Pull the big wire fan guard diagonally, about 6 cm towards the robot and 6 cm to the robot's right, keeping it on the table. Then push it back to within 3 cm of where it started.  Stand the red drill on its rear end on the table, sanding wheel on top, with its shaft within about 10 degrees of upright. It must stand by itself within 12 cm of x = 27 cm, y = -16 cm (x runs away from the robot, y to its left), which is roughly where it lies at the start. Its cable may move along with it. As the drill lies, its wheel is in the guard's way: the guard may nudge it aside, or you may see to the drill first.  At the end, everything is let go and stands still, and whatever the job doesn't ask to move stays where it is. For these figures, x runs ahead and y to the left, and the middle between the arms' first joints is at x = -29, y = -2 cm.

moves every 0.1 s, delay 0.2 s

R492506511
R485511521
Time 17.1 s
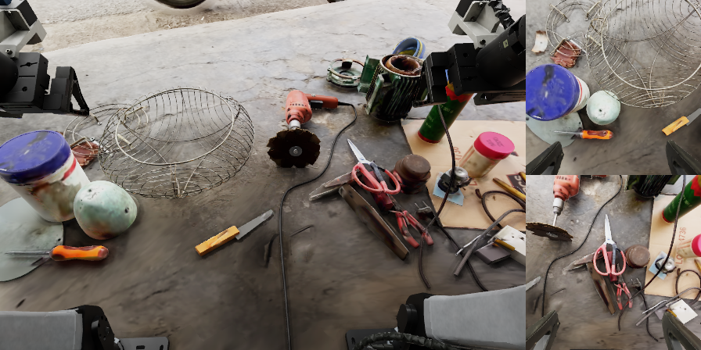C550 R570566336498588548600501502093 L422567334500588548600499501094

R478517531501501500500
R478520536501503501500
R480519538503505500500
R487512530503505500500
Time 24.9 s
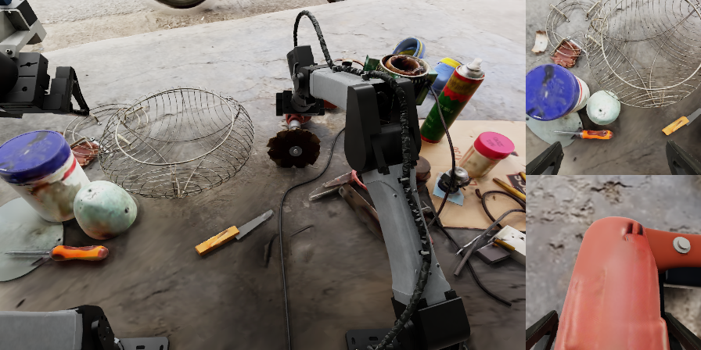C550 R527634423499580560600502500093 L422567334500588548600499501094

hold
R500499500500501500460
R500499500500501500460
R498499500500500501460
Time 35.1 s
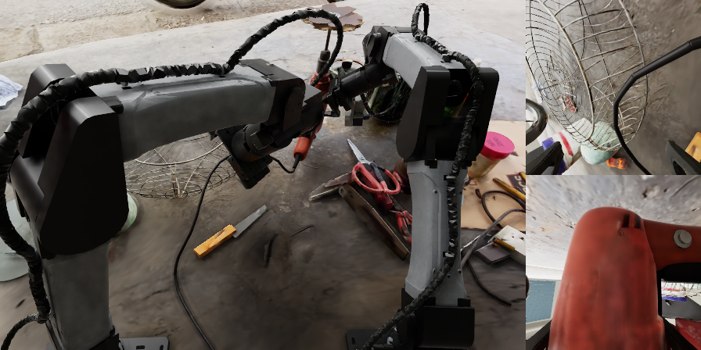C550 R531610397423560523474503404076 L482607347453576545553565446094

R500497499
R500495499
R500495500
R501496500
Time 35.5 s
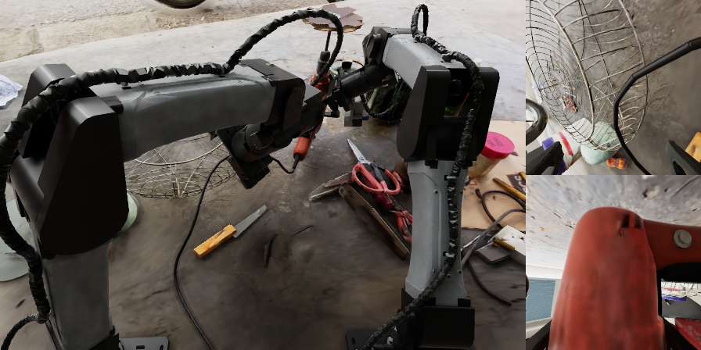C550 R531610397423559523474504403076 L482607347453576545553565446094

hold
R500502500
R500504500
R500504500
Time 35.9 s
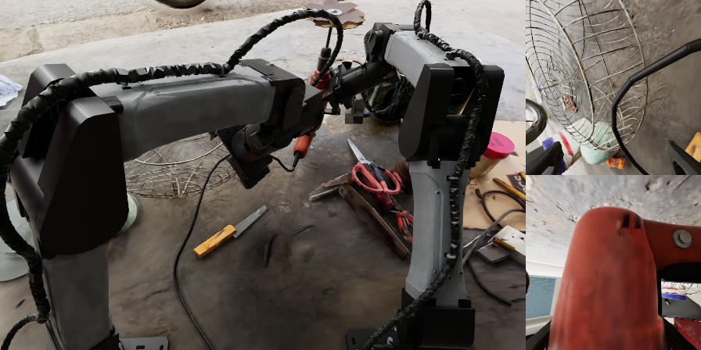C550 R531608397423559524474506404076 L482607347453576545553565446094

R501503501
R501503501
R501512501 L499504502
R500520501500500499490 L498508503
R500525501 L498510504
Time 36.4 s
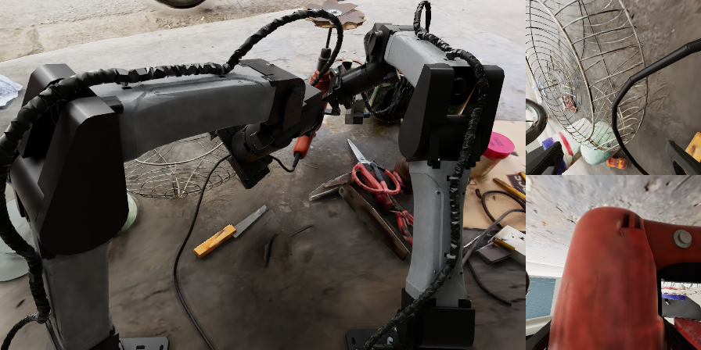C550 R531608397423559524474506404076 L482607347453576545553565446094

R500517501 L497510503
R501510503 L495512505
R502507504503500498490 L493513506
R501508503 L492515506
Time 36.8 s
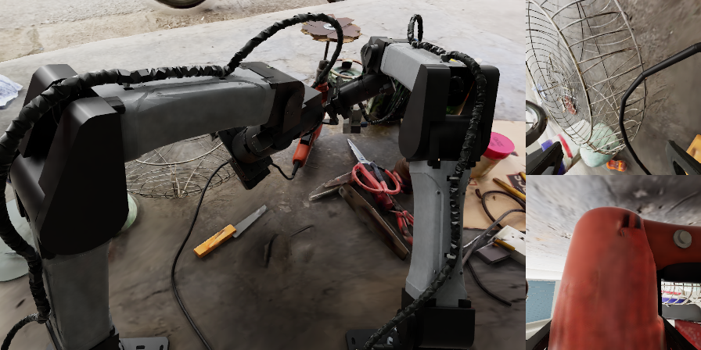C550 R531615396423559523474503403076 L482608348454576546553565445094

R501509501 L492515506
R502507501 L495512504
R502508501 L495511504
R502508502 L494511504
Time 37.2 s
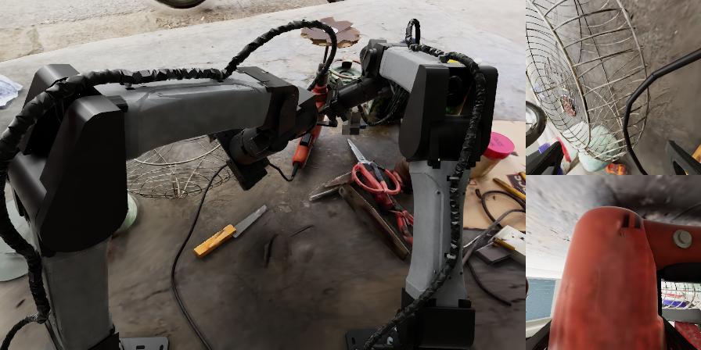C550 R531618397423559524474505404076 L481611349454576545553565445094

R502510501 L493513504
R502508501 L493511503
R502506501 L495509502
R501504501 L496507501
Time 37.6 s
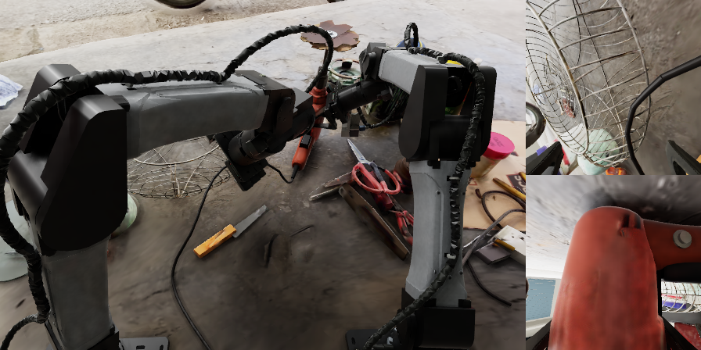C550 R531619397423559524474505404076 L480613350454576546553565445094

R501504501 L496507501
R502505501 L496507500
R502505501 L496507500
R502505501 L496506500
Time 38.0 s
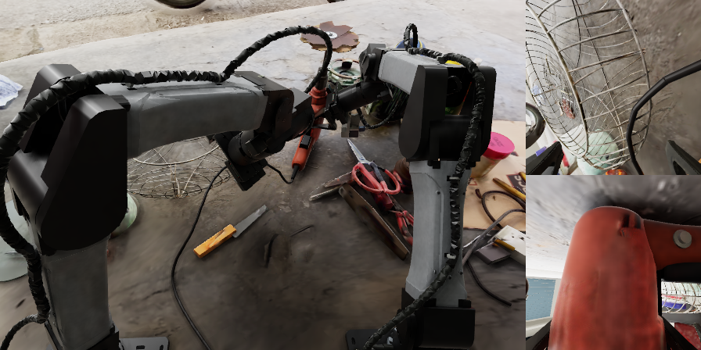C550 R531619397423559524474505404076 L480613350454576546553565445094

R502504501 L498504500
R502504501 L499503500
R502504501
R501504501 L500502500
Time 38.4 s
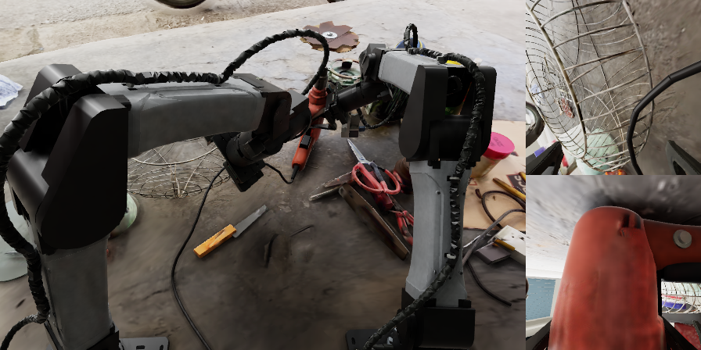C550 R531619397423559524474505404076 L479614350453576545553565445094

R502504501
R502504501
R502504501
R501504501
R501504501
R502504501
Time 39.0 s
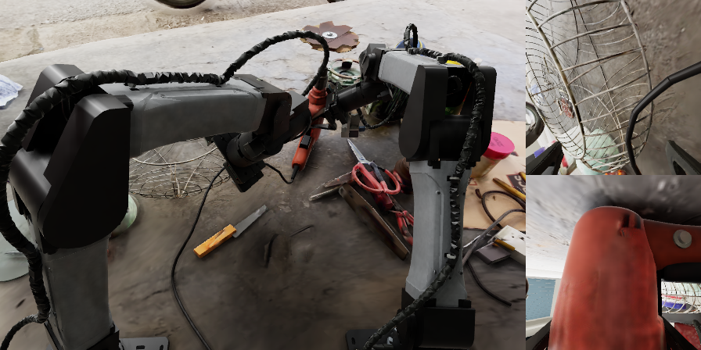C550 R531619397423559524474505404076 L479614351453576545553565445094

R502503501500500499518 L498506503
R502503501500500499518 L497511507
R501503501500500499516 L494515509
R504518497495501496500 L493516510
R504535494489502496500 L493515511
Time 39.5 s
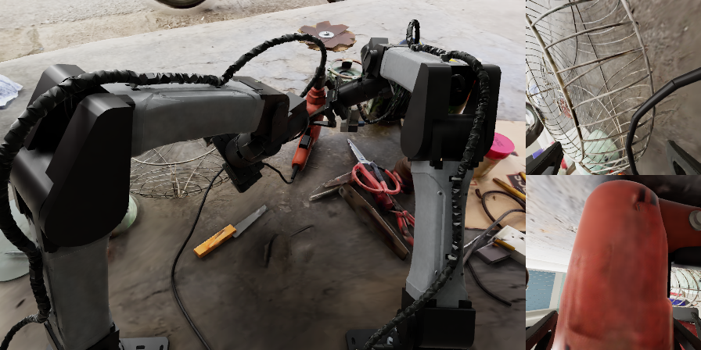C550 R530613398421555527475512404093 L478616351453576544553565445094

R505537495489502495500 L494514512
R510532493489502496500 L496512512
R515525492490502496500 L498510510
R523508489493501497500 L500506507
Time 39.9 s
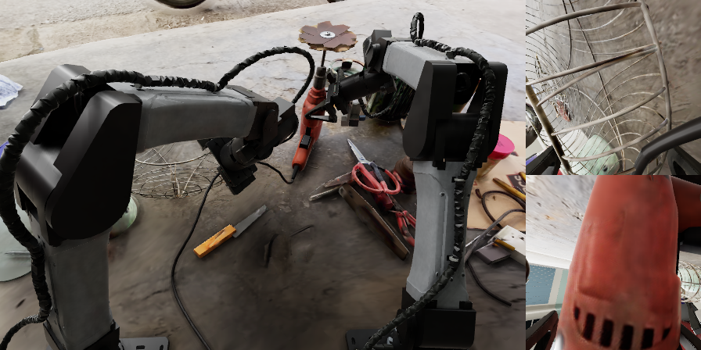C550 R530612398421555528475513404093 L474622354452576543553565445094

R530492488495501498500 L502503505
R525491490497501499500 L502501503
R522491488496500499500 L502500502
R516493486495499500500
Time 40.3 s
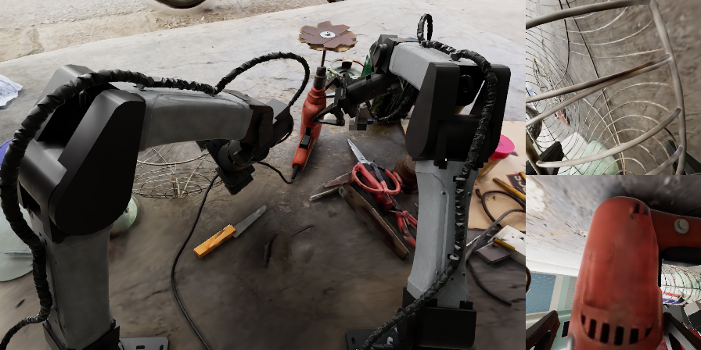C550 R536613397423558527474511404093 L474624356453576544553565445094

R514489487496498500500
R513491488496499501500
R509499488494499501500
R508504489493500502500
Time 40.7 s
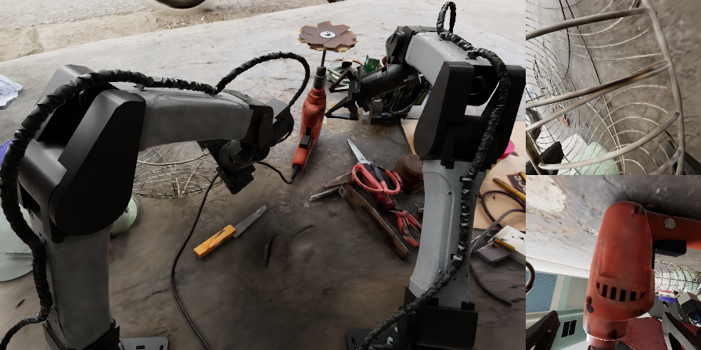C550 R542608396424558528474512404093 L474624356453576545553565445094

R506503490494499502500
R506503491495499502500
R507503492495499502500
R507503492495500502500
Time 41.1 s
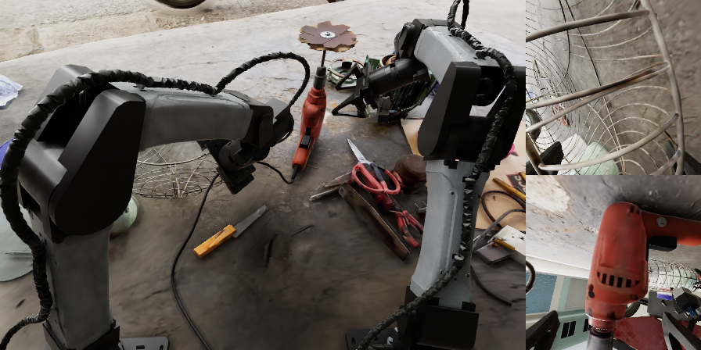C550 R546605394424559527474512404093 L474624356453576545553565445094

R506503493495500502500
R504504493495500502500
R502504494495500502500 L500500500500500500495
R500506494495500503500 L500500500500500500495
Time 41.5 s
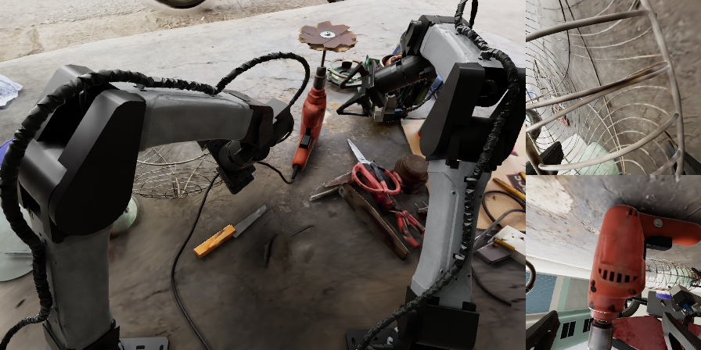C550 R548604394424559528474512404093 L474624356453576545553565445094

R499507495495500503500 L500500500500500500490
R500508495495500503500 L500500500500500500490
R500508495495500503500 L500500500500500500490
R500507496495500502500 L500500500500500500490
